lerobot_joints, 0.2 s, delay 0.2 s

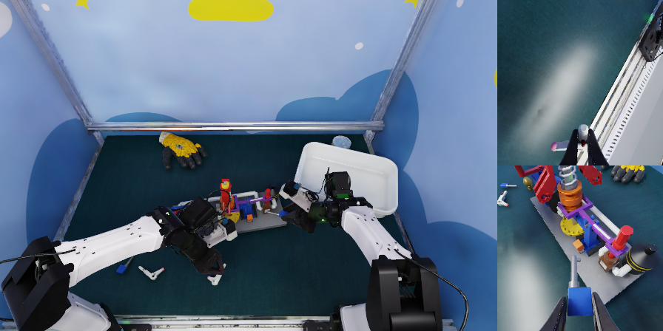R joints 2 81 50 -33 -46 -52, 302 -176 134, 29 73 -61, 91 -41 -5, 23. L joints -46 88 59 -45 32 -1, 151 21 98, -22 -51 -83, -70 -51 50, 10. Camera -125 -58 883, 64 -1 -77, -1 -100 0
{"right_j1.pos": 2.0, "right_j2.pos": 80.5, "right_j3.pos": 50.0, "right_j4.pos": -32.5, "right_j5.pos": -46.2, "right_j6.pos": -51.9, "right_grip.pos": 24, "left_j1.pos": -46.3, "left_j2.pos": 88.5, "left_j3.pos": 58.6, "left_j4.pos": -45.3, "left_j5.pos": 31.6, "left_j6.pos": -1.0, "left_grip.pos": 10}

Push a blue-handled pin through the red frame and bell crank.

{"right_j1.pos": 7.5, "right_j2.pos": 89.7, "right_j3.pos": 63.8, "right_j4.pos": -46.9, "right_j5.pos": -51.2, "right_j6.pos": -61.6, "right_grip.pos": 0, "left_j1.pos": -41.7, "left_j2.pos": 82.2, "left_j3.pos": 53.2, "left_j4.pos": -28.6, "left_j5.pos": 41.2, "left_j6.pos": 9.8, "left_grip.pos": 0}
